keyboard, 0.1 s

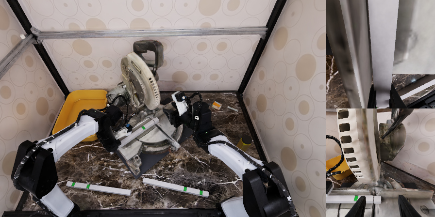R 24 619 523, -66 20 73, 75 3 67, 48. L -239 772 405, 2 100 2, 66 0 -75, 20. Camera 882, -1 77 64, 100 1 0

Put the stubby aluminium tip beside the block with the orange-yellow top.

R> a2 f15 s2 k1 l1 x1 L> a1 x20
